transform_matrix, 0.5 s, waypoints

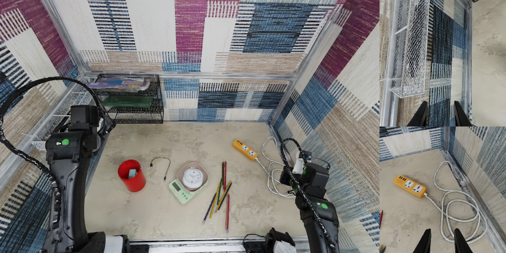R 257 -394 236, 79 -29 -55, -34 -94 0, 29. L 297 421 391, 50 59 -63, 2 -74 -67, 30. Camera -70 57 872, 67 -4 -74, -3 -100 2
right matrix: 0.513 -0.343 0.787 0.257 -0.189 -0.939 -0.285 -0.394 0.838 -0.003 -0.546 0.236; gripper: 0.029
left matrix: 0.866 0.021 0.499 0.297 -0.322 -0.740 0.591 0.421 0.382 -0.672 -0.634 0.391; gripper: 0.030

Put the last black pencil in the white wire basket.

right matrix: 0.509 -0.345 0.788 0.257 -0.187 -0.938 -0.290 -0.394 0.840 0.000 -0.543 0.235
left matrix: 0.783 0.022 0.622 0.265 -0.077 -0.988 0.131 0.327 0.618 -0.150 -0.772 0.299; gripper: 0.053
